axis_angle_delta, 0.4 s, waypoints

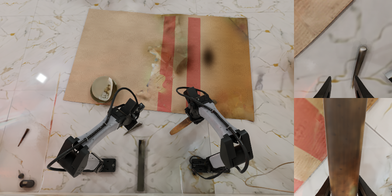R 253 -223 67, 0 -9 -100, -82 -57 6, 38. L 235 129 67, 16 -11 -98, -74 -68 -5, 35. Camera -8 6 1112, 34 3 -94, 0 -100 -3

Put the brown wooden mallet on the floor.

right position: -4.6 3.2 1.0; rotation: 0.13 -0.23 0.97 9.1; gripper: 0.0
left position: 4.8 -0.1 3.0; rotation: 0.09 -0.68 0.72 9.9; gripper: 3.6
